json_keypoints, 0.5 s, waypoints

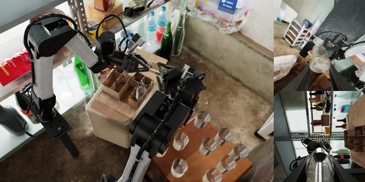R 410 7 294, 19 98 -1, -5 0 -100, 50. L 388 47 289, 38 -93 -1, -71 -29 64, 45. Camera -32 -327 960, 39 40 -83, 72 -69 0
{"right": {"points": [387.2, -110.3, 295.2, 412.0, 7.4, 329.2, 408.5, 7.4, 259.1]}, "left": {"points": [342.3, 158.4, 289.4, 364.5, 37.7, 309.4, 410.6, 56.8, 267.8]}}

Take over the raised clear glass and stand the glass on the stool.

{"right": {"points": [387.2, -110.3, 295.2, 410.9, 7.4, 307.7, 409.6, 7.4, 280.5]}, "left": {"points": [341.8, 158.4, 290.5, 359.8, 35.8, 314.1, 415.5, 59.3, 264.9]}}
